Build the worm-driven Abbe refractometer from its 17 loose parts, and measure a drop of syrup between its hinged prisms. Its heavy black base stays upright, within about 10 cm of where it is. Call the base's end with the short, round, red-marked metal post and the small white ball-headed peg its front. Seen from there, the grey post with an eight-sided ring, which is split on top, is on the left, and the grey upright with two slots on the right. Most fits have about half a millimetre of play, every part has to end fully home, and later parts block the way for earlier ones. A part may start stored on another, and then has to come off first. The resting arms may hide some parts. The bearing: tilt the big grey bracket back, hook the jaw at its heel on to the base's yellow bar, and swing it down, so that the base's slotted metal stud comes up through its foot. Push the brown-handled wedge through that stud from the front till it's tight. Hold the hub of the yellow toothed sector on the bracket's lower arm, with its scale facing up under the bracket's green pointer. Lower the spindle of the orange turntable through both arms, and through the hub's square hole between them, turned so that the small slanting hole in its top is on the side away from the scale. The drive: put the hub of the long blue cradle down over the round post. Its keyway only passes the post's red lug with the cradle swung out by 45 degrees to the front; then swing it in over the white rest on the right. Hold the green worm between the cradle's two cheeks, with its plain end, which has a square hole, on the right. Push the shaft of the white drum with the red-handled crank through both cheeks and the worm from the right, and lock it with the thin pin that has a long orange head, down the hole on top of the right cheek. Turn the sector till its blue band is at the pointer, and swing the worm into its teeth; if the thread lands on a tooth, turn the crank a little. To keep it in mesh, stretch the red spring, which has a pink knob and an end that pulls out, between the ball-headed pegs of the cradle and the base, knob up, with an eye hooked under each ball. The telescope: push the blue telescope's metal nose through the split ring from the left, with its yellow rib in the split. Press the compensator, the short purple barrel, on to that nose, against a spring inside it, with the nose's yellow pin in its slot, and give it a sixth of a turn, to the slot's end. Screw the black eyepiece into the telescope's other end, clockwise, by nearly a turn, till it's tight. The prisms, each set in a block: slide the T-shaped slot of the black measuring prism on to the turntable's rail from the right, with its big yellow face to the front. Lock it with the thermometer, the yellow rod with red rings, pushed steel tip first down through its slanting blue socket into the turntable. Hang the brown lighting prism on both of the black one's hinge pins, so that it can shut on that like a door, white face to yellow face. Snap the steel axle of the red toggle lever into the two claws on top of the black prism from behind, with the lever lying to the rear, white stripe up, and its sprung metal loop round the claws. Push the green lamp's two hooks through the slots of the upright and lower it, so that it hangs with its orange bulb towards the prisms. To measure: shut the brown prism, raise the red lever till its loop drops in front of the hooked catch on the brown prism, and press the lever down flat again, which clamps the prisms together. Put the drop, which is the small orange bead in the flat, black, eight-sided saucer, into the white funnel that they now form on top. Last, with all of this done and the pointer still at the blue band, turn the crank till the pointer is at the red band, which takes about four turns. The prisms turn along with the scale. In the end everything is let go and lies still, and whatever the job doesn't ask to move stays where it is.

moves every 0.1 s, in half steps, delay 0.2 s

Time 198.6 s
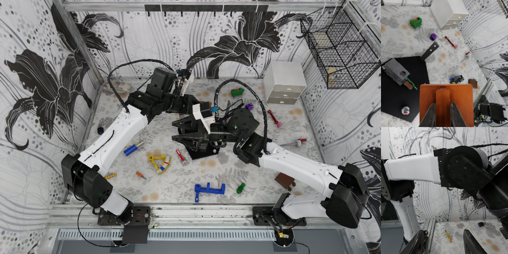C559 R483636325401490496494513599047 L507654365573559533567445450015

R451610481502498492500
R456616483505502488494
R460622485506506485495
R467626486508508482494
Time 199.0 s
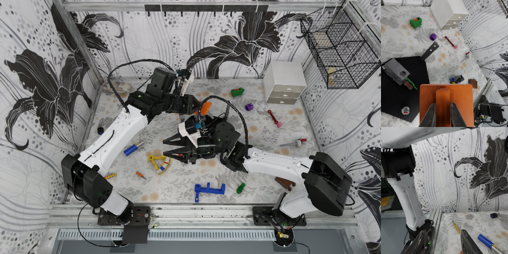C559 R476655320401497490489516598041 L507654365573559533567445450015

R473630488509510479500
R481632490513510477494
R486634492515510474500
R494638497518508470494
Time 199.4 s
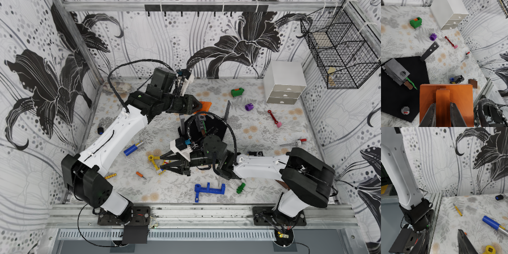C559 R472676316401511490491516598034 L507654365573559533567445450015

R500640500520506469500
R508646511520506466500
R517652518520504462500
R518640538520502462500
